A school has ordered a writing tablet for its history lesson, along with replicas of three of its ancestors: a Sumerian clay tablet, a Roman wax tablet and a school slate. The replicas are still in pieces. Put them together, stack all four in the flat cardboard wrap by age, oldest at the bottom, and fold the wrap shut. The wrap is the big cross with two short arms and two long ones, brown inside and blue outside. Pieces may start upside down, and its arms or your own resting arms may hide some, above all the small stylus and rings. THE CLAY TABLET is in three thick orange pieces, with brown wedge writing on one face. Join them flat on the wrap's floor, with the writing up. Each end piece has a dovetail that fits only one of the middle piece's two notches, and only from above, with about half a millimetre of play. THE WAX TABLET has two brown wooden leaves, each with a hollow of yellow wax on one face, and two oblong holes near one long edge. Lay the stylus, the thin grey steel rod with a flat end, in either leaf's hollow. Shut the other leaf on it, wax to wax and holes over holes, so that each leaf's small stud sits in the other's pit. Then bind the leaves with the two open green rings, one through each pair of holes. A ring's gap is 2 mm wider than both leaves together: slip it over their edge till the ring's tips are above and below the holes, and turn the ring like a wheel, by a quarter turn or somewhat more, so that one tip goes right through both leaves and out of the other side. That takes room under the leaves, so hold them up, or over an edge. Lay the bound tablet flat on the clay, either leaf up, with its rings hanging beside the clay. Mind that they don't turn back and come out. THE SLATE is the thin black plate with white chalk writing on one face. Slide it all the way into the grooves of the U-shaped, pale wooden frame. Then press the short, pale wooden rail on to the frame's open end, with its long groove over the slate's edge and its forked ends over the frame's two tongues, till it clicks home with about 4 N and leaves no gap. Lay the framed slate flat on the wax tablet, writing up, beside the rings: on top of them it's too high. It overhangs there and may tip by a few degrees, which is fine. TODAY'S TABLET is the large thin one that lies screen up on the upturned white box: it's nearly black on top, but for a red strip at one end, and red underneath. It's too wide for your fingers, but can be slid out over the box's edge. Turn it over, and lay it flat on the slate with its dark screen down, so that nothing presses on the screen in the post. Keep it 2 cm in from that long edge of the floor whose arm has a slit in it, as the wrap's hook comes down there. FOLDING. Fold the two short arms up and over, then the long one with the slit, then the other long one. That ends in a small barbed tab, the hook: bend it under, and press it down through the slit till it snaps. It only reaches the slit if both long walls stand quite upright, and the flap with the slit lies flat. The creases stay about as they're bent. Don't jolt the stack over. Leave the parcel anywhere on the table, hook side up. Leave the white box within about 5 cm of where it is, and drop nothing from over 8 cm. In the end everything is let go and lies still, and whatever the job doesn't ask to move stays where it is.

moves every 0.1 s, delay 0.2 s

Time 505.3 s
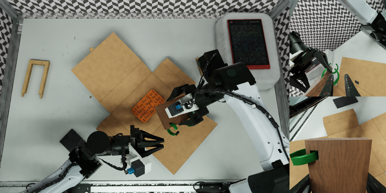C575 R525674279439575474456495590080 L516664254600508506500564423017

L501502498
L501502498
L501502498
L501502499
L501502498
L501502499
L501502498
L501502498
L501502499
R495508507502496495490 L487500506496494501500
R490515514505491490490 L474498514493488502500
R490517516505491489490 L474497515493487502500
R489527517504489486490 L470496520491484502500
R491532518504489483490 L467503520488483503500
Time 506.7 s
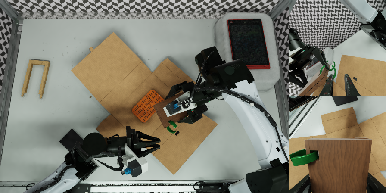C575 R522674283444579475451492587080 L511662256599508513505562422017

R493527516504491486490 L471508517488485504500
R492529516505490485490 L469508517487484504500
R492531516506489483490 L466510518485483505500
R493526515506491487490 L472512515487486504500
R491531515506489485490 L470512516486485505500
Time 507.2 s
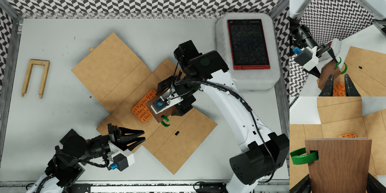C575 R518682289461589476439495579080 L499661261595511530519555418017

R491534517507488483490 L469515517484484506500
R490543519508489484490 L464515520482481507500
R492552513506490486490 L464510521482481506500
R499545508504494489490 L475507516486486505500
R502532508503497493490 L475503518485485504500
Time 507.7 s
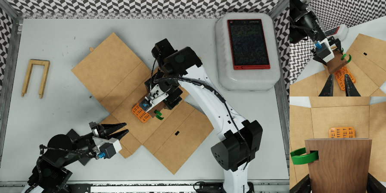C575 R512692294478595480428498569080 L486664267585523547534543417017

R502522507502499495490 L474502520484484504500
R501516505501499497490 L469499525483482504500
R501515503500499497490 L469498526483481504500
R501515502500499497490 L469502526482481504500
R501515502500499497490 L469505526481481504500
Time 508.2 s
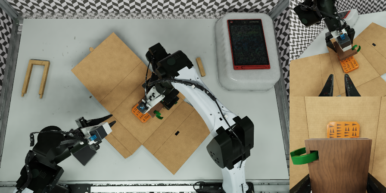C575 R512696296482597482427499568080 L475665275573536558550530419017

R501515502500499497490 L468506526481480503500
R501515501 L468505526481480502500
R501515501 L467505526482479502500
R501515501 L466504526483479502500
R501515500499499497490 L467505524485480502500
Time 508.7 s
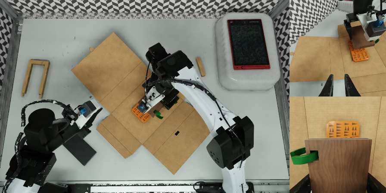C575 R512696296482597483427498568080 L463667285556553563568514428017

R501515500499499497490 L470504521486482501500
R501515500499499497490 L475504518489484501500
R501515500499499497490 L483501512493489500500
R501515500499499497490 L486500510494491500500
R501514500 L486498510495491500500
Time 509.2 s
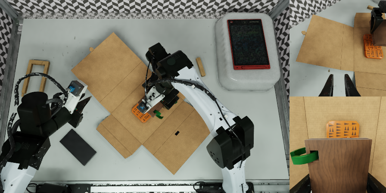C575 R512697296482597483426498568080 L453670292542565564581505442017

R500511500 L486497512496492500500
R500505500 L487497511497492500500
L488497510497493500500
L489496510497493501500
L489496511498493501500
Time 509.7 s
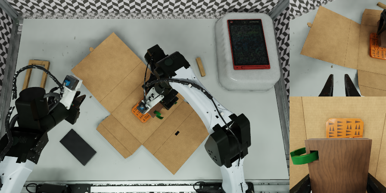C575 R512700296484597482426501567080 L449671293537569563586501448017

L490496510498494500500
L492496508499495500500
L494495507500497500500
L496494507
L497494507
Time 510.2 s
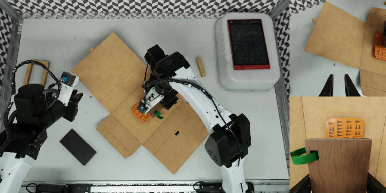C575 R512700296485597482426501567080 L447672295533571562588500453017

L497494506
L497493506
L497493506
L497493506
L497493506
L497493507
L498495506
L499498504
L499499502
L499499502
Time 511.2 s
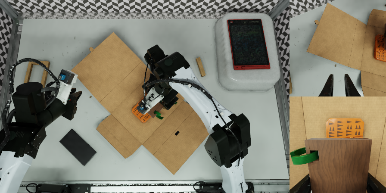C575 R512700296485597482426501567080 L447671296533570563588501453017

L499499502
L499499502
L499499502
L499499502
L499499502
L499499502
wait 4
R495503494500501500490
R490507488
R486509483500502500490
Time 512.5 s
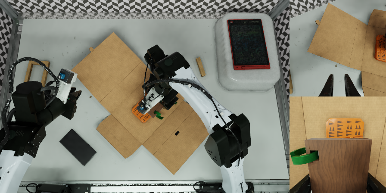C575 R512701296485597482426501567080 L446670296532570563589501454017

R484504486502503502490
R487496493504504503490
R491494500505505504490
R493495504504504504490
R495498504503504503490
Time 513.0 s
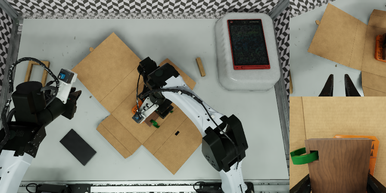C575 R509708288487597479426505567080 L446670296532570563589501454017

R495496504503503503490
R496498503502502502490
R496498502502502502490
R496501502502502502490
R496503502502502502490
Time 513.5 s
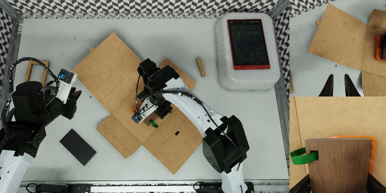C575 R508709289486597481427503568080 L446670296532570563589501454017

R496503502
R496503502
R497503502
R497502502
R497502502
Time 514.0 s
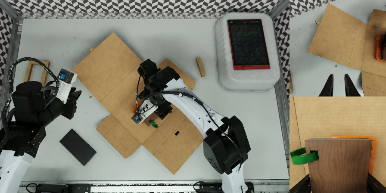C575 R508709289485597481427502568080 L446670296532570563589501454017

R497502502
R497502502
R497502502
R497502502
R497502502
R498502502
R499502501
hold
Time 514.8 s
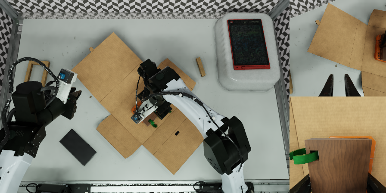C575 R508709289484597482428501569080 L446670296532570563589501454017

hold
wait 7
R500502501500500500514
R500501501500500500512
R500501501500500500510
R502501499
